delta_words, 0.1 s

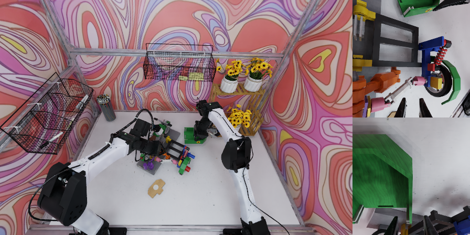R 134 738 556, -27 96 -1, 1 -1 -100, 28. L -51 675 419, 62 75 23, 77 -53 -37, 14. Camera 818, 2 72 70, 100 -2 0

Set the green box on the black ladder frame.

R right 0 close 1 L right 0 open 2
